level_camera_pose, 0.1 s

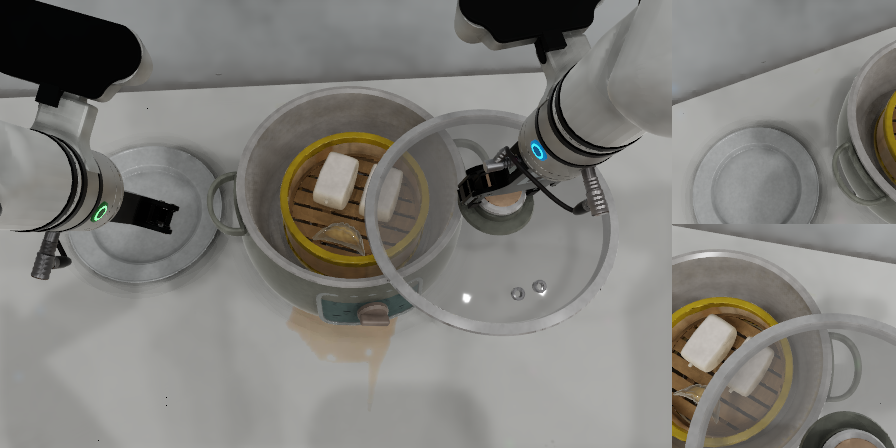R 151 566 312, -5 96 26, 98 -1 22, 48. L -169 559 288, 5 92 40, 96 7 -29, 19. Camera 796, 0 90 44, 100 0 0
R538641328495596526598499522048 L458640322505592540596507471019

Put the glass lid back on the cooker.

R529641332492596526596500529003 L452638319505592540596507472019
